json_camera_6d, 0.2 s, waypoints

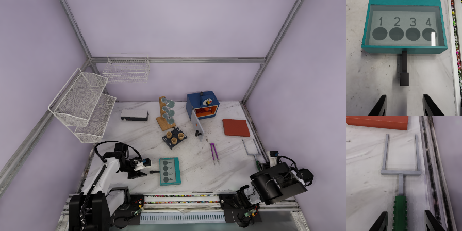R 536 287 839, 0 -14 99, 100 -5 -1, 46. L -158 311 801, 64 44 63, 8 77 -63, 42. Camera 882, 1 -63 -78
{"right": {"position": [0.536, 0.287, 0.839], "rotation": [-0.046, -0.988, -0.144, 0.999, -0.046, -0.006], "gripper": 0.046}, "left": {"position": [-0.158, 0.311, 0.801], "rotation": [0.766, -0.451, -0.459, 0.080, 0.775, -0.627], "gripper": 0.042}}

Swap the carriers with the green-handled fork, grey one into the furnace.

{"right": {"position": [0.530, 0.287, 0.839], "rotation": [-0.018, -0.988, -0.155, 1.000, -0.022, 0.021], "gripper": 0.046}, "left": {"position": [-0.158, 0.311, 0.801], "rotation": [0.767, -0.449, -0.458, 0.079, 0.775, -0.627], "gripper": 0.042}}
